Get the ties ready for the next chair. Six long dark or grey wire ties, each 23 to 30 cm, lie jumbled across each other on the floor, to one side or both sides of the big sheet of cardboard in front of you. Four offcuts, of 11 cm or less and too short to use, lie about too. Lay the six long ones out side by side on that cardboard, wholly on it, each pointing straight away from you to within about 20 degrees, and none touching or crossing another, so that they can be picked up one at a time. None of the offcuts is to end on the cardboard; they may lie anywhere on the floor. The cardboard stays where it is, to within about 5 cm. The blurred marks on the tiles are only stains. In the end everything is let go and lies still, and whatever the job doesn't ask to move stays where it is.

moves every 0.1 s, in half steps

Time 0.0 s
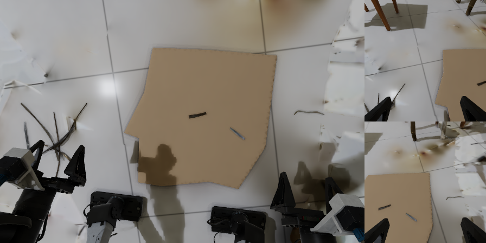C595 R561604210507556583599502490095 L425610227511554583599499488095

R483520509491506511493 L477512492492496499500
R463540521483514521493 L453524485484490495500
R452558527476520530490 L436534478479488493500
R456568527470530532494 L438532476477492494500
R466572524468538532490 L446528476479496493500
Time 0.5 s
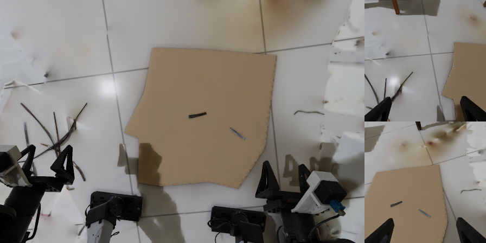C595 R551612216500565576598514487081 L412617224503564577600495500095

R465570522468542530493 L448524474479498493500
R465566522468544530490 L448524474482496495500
R463558521470544528493 L448528476480496495500
R463550523474544526490 L448528476480496495500
R462548525474546524493 L444528476480494495500
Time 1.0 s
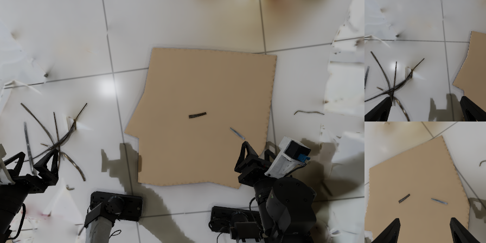C595 R541627223500582558589526464065 L398624219499575566599491511095

R460552525474546524490 L442526476480492495500
R460552525473546522493 L442528476482492497500
R459554523471546520490 L440528476480490497500
R457554523471546518493 L436528474480488499500
R455554521471544516490 L432528475478486502500
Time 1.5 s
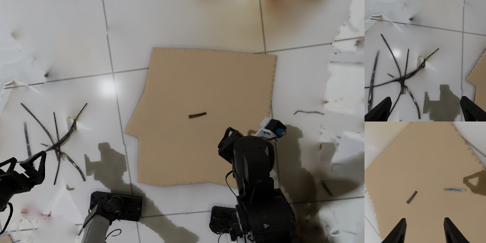C595 R530639230499591541574529439049 L385631214496583555597490522095

R455556519469544516493 L430530473478484502500
R455556517469546514490 L428530471478484504500
R453558517467546512493 L428532471478484504500
R449560514467544512489 L426530471478482504500
R447562510465544510493 L424530473478482506500
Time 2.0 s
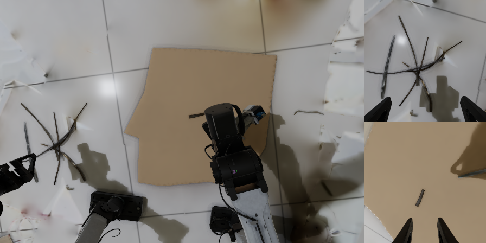C595 R520650237499597525553522418032 L372639209491591542593493535095

R452558505465542508495 L445516484484488505500
R458550501466538506500 L465504490490494505500
R466544494470532504500 L484494497496498504500
R481528483476522502500 L490492499
R485524481478518500500 L492494499
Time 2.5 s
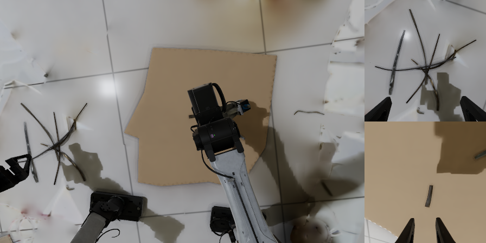C595 R513658242497599513536513407029 L367641208488592536592497539095

R487522481478516500500 L494494498
R485526485478514500500 L494496498
R485528481478512498500
R489526479480510497500
R489522479480508497500
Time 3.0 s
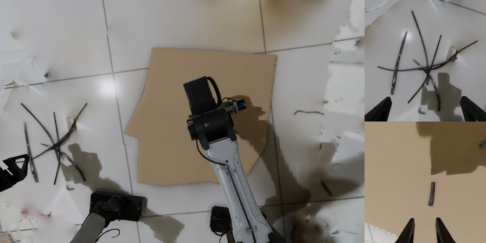C595 R510661244496600508528509404029 L366640208487592536592497539095

R489522481480508497500
R491522481480508495500
R494520476482506495500
R498516474484504495500
R502512474486502495500
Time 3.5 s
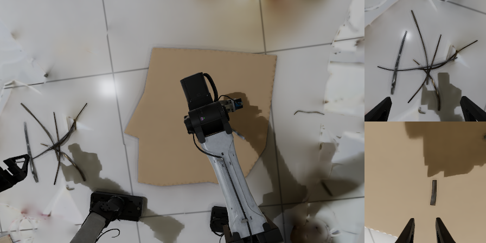C595 R508663244495600505524506403029 L366640207487592536592497539095

R502510476488500495500
R502510476488500495500
R502510476488500495500
R502510478488500495500
R503508484492500497500
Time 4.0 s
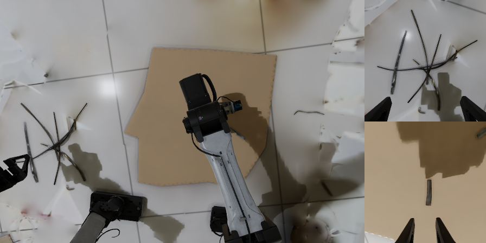C595 R508664242497600501524502403029 L366640207488592536592497539095

R501504492
hold
hold
hold
hold
R500522500 L484520501492504499489
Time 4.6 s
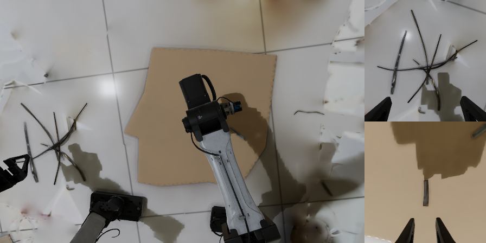C595 R508664241497600499524500403029 L366640207488592536592497539092

R502546498 L466542500484510497489
R502566498 L452562499478514496484
R500574500 L448570498476516496489
R497560510 L446564498476518498483
R497550512 L442558500478520502489
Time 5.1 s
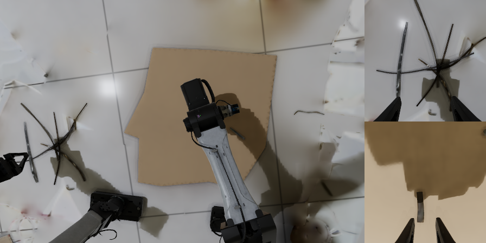C595 R509675239498600497524498403029 L357653208496597523595497531066

R497536512 L442558498476520500484
R497530510 L444562496476520498489
R499528508 L448564496476520496485
R500530504 L453568491474520494491
R500528502 L461570491476518494495
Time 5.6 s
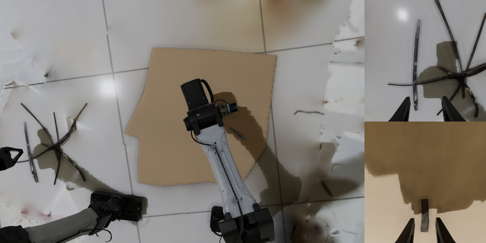C595 R508679241497600499524500403029 L345665209499599510598499520044

R502526500 L467572490479516493500
R500520502 L483552489486512495500
R502516500 L489548491490508497500
R502514500 L494546494494504500500
R502512498 L494550496
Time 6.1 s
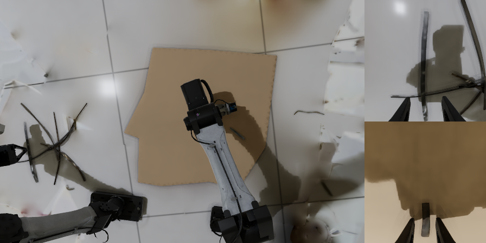C595 R508680241497600500524501403029 L341675209501600504599499515044

R502512498 L500548494
R502512498 L507548491496500496500
R502510500 L509544491496500494500
R502506500 L511536491496500494500
R500504500 L511536491496500494500
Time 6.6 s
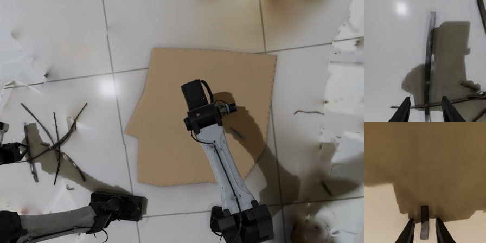C595 R508681241497600500524500403029 L339680209500600504599500514044

R502504500 L513536489496500494500
R502504500 L515532489496500494500
L515534489496500494500
L515536489496500494500
L515532489495500492500
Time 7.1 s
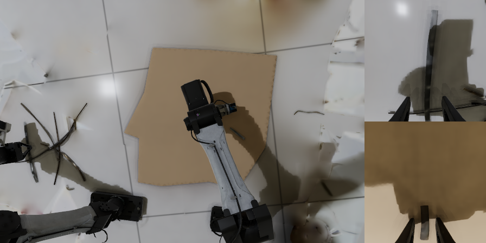C595 R508681241497600500524500403029 L339682209499600504599500514044

L515532489495500492500
L515532489495500492500
L515528491496500494500
L517526491496500494500
L519524491495500492500
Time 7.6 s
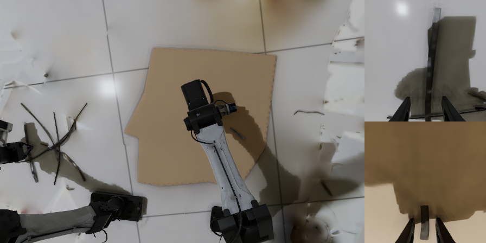C595 R508681241497600500524501403029 L339684209499600504599500515044

L519522491495500492500
L517522491495500492500
L517520491495500492500
L517518491496500494500
L512512493
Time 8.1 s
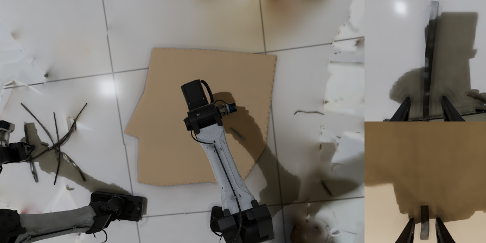C595 R508681241497600500524501403029 L340685209501600504599499515044

L512510493
L512510493
L512510493
L512510495
L512510493
L512510493
L512510493
L512510493
L512510493
L512510493
R500510500 L512508493498500496491
R500518500 L512504493498500496491
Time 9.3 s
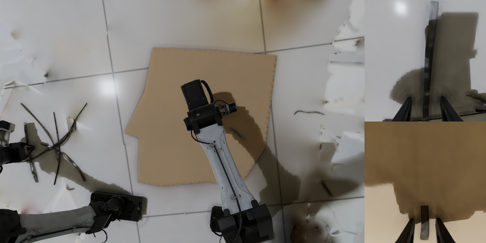C595 R508681241497600500524501403029 L340685209500600504599499515038

R500516500 L512504493498500494460
R502516500 L510504495498500496464
R502516498 L512504495498500494486
R502516498 L512504495
R502516498 L512504495
R502516498 L512504495
R502516498 L512482495
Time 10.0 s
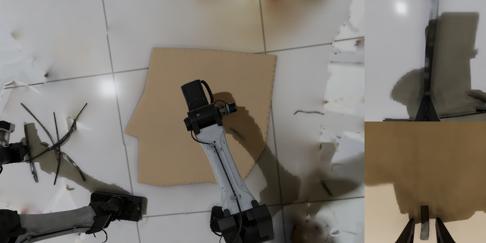C595 R508681241497600500524501403029 L340685208500600503599499515003

R502516498 L512460495
R502516498 L512438499
R502516498 L502420506
R502516498 L495428512505500508498
R502516498 L501426514505500510498
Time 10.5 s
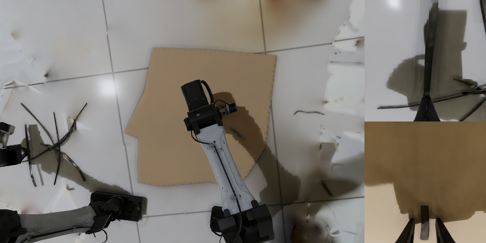C595 R508681241497600500524501403029 L344681206507600499599493515003

R502516498 L507422516507500510498
R502516498 L505416518507500512498
R502516498 L499424520509500513498
R502516498 L497432520509498515498
R502516498 L501440520509498513498
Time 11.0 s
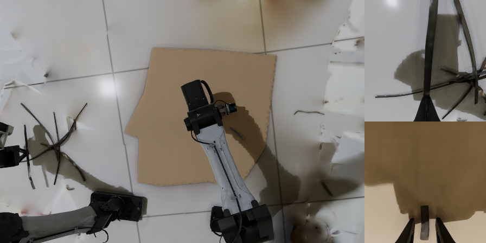C595 R508681241497600500524501403029 L347676207508600498599492514003

R502516498 L503442520509498513498
R502516498 L505446520509498513498
R502516498 L507448518509498511498
R502516498 L509452515507498512498
R502516498 L509454513507498512498
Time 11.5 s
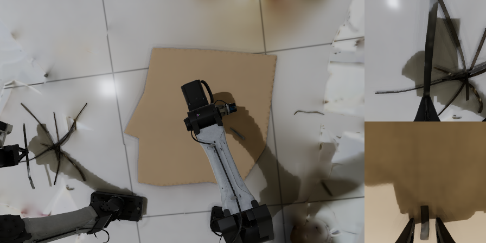C595 R508681241497600500524501403029 L349673208507600499599493514003

R502516498 L505458512507498512498
R502516498 L499458512509496511498
R502516498 L493460511509496511498
R502516498 L493462511509498511498
R502516498 L493462511509498511498
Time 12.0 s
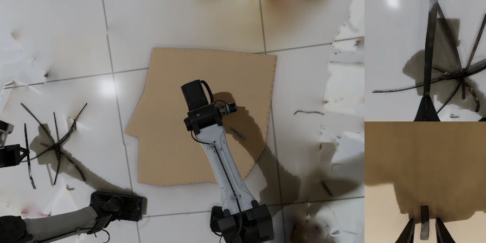C595 R508681241497600500524501403029 L350672208507600499599493514003

R502516498 L493462511509498511498
R502516498 L491466511507498510498
R502516498 L493478511505498508498
R502516498 L495492508
R502516498 L494498506
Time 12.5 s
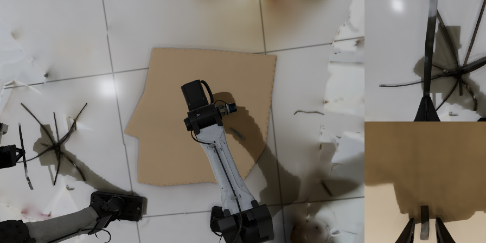C595 R508681241497600500524501403029 L350668209503600501599497515003

R502516498 L494498504
R502516498 L494498504
R502516498 L494498502
R502516498 L494498502
R502516498 L496500502
R502516498
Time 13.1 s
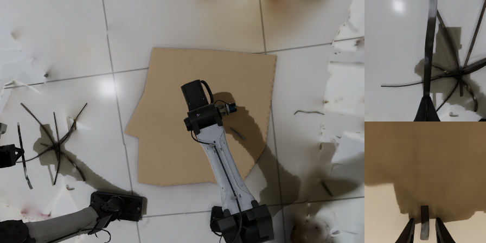C595 R508681241497600500524501403029 L349667210502600502599498515003

R502516498
R502516498
R502516498
R502510498 L528502506500502498498
R502506498 L557502514500504498498
R502506498498500498491 L583502518
R502506500498502498491 L594500520500504498498
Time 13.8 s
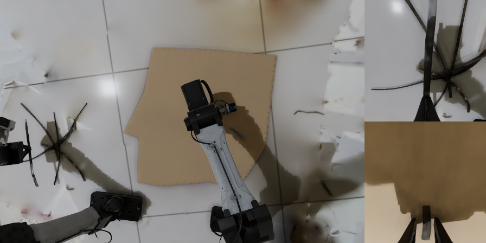C595 R508681241497600501524502403023 L358667213502600502599498511003

R502506496498502498489 L589502518
R502506496496500498493 L585506516500500500498
R502506496496500498483 L587508514
R502506494496500498486 L585508516500500498498
R502506494496500498492 L585508514
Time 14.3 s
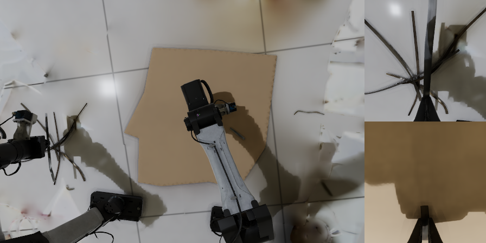C595 R508681241497600501524502403009 L376667218502600502600498507003

R504506494496500498492 L585508514500498498498
R504506494496500498492 L587510514
R502506494 L587508514498498498498
R502506494 L587510512
R504506494 L587510510498496498498
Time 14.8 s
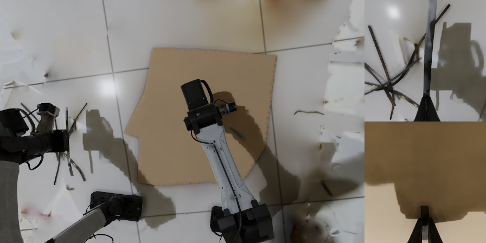C595 R508681241497600501524502403009 L394667223501600503600499503003

R504506494 L585510510
R502506494 L585510510498496498498
R506484494 L583510510
R508462493 L585510508496496498498
R522446492 L583510508496496498498
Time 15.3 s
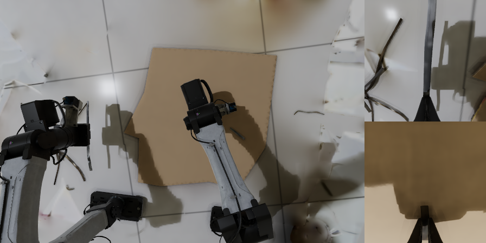C595 R508681240498600499524499403009 L412667228501600503600499499003

R532430494 L583510508496496498498
R546424501 L581510508496494498498
R557418508508500503492 L581510510496494498498
R543422511512500503492 L581512516496494498498
R523426512514498505492 L580512521496496500498
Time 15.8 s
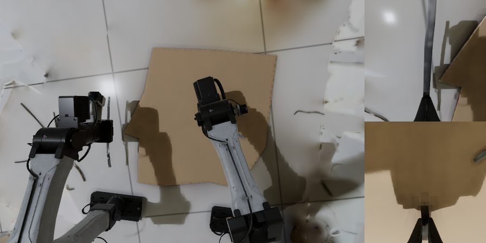C595 R517678239499600493522493403009 L430666232502600504600499496003

R507436512516496505492 L579516519494496500498
R499444512514496505492 L579518517494496500498
R499444512514496505492 L577518517494494500498
R499444512514498505492 L577518517492496501498
R499448512514498503492 L577518517492496501498
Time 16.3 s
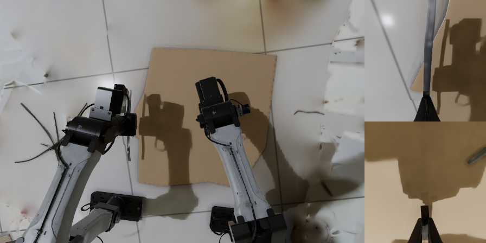C595 R517674239499600495523496403009 L448666237502600505600498493003

R499460510512500503492 L577518515492496503498
R499480508506500502492 L577522511490496503498
R500496506 L575526511490494503498
R500502504 L544526503490494503498
R500504502 L532542500490494505498
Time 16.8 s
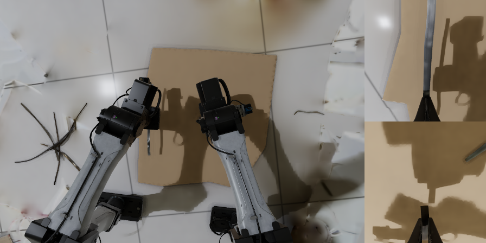C595 R517669240497600500524500403009 L464667241504600505600497492003

R500506502 L524550498490494505498
R500506500 L526556502492494505498
R500506500 L518546501492496505498
R500506500 L510544501496498502498
R500506500 L502542504
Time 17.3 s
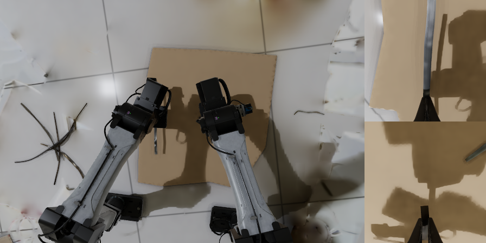C595 R517669240497600500524501403009 L468673241503600503600497494003

R500506500 L498546500496498504498
R502506500 L496552494492498505498
R502508500 L493556488490498507498
R500506500 L491554487490498507498
R500504500 L493554484490500507498
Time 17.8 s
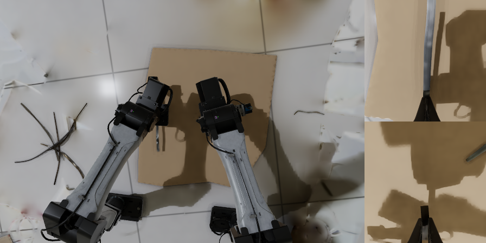C595 R517670240497600499524500403009 L469676243504600504600497495003

L493552486490500505498
L491546487490500505498
L491540485490500507498
L489536483490500507498
L489534483490500507498
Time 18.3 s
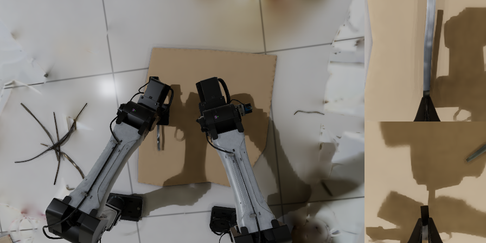C595 R517670240498600499524500403009 L470678243504600505600497495003

L489534483490500507498
L489534483490500507498
L489530485492500505498
L493518490494500504498
L496506496
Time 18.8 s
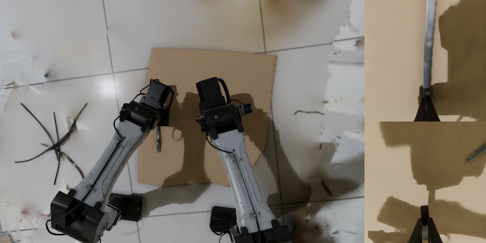C595 R517670240498600499524500403009 L469682241502600501600498495003

hold
L498496502
L498496502
L500496502
hold
hold
L500496502
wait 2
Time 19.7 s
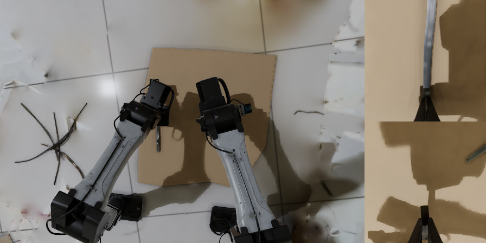C595 R517670240498600499524500403009 L468682241501600501600499495003

hold
hold
hold
R528500496500492500492 L500500500500500498521
R558502494500486500492 L500498500500500498521
R580504490500478500492 L496470500500500500515
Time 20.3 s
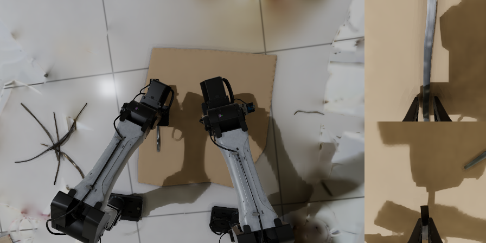C595 R521671239498600497526498404009 L468682241501600501600499495022

R592498490502474500492 L492442501
R586486494508470501492 L470428498502494498500
R580480496510466503492 L449426491502490498500
R580482496510464501492 L425440485502486498500
R580486496510464501492 L411454482502484498500
